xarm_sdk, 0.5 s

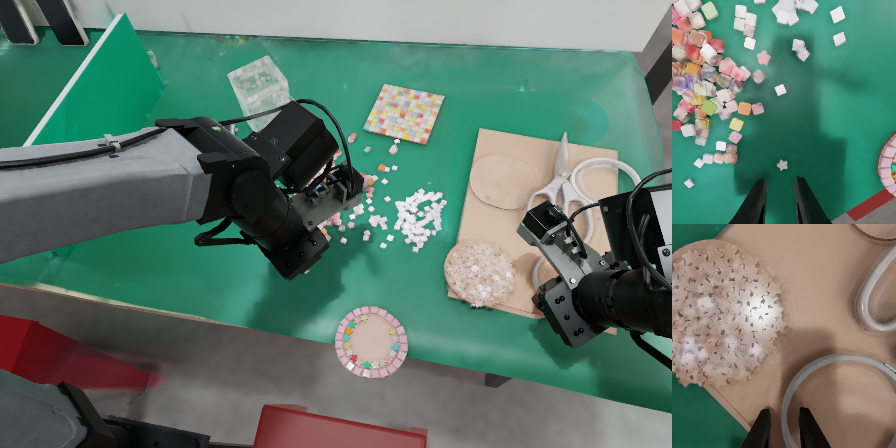R 268 -187 28, 31 25 -92, 63 -78 0, 22. L 275 130 52, 13 -12 -98, -67 -74 0, 22. Camera 54 -4 566, 46 17 -87, 18 -98 -10
right.set_servo_cartesian([268.5, -187.5, 28.0, -180.0, -23.4, 39.0])
right.set_gripper_position(206)
left.set_servo_cartesian([275.1, 129.5, 52.5, 180.0, -10.3, -41.9])
left.set_gripper_position(207)

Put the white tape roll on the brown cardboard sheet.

right.set_servo_cartesian([266.9, -187.9, 52.0, -179.9, -22.9, 39.1])
right.set_gripper_position(211)
left.set_servo_cartesian([265.9, 135.6, 24.6, 179.8, -9.4, -41.9])
left.set_gripper_position(204)
